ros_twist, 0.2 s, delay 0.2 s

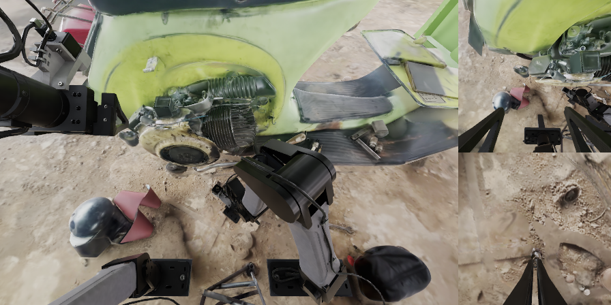R 218 -6 40, 19 29 -94, 82 -57 -1, 7. L 272 256 505, 48 1 -88, 0 -100 -1, 92. Camera 61 7 747, 51 -1 -86, 0 -100 1

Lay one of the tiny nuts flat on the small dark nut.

right_twist: {linear: {x: 0.000, y: -0.001, z: 0.002}, angular: {x: 0.00, y: 0.00, z: 0.00}}
right_gripper: {position: 0.002}
left_twist: {linear: {x: 0.000, y: 0.000, z: 0.000}, angular: {x: 0.00, y: 0.00, z: 0.00}}
left_gripper: {position: 0.092}
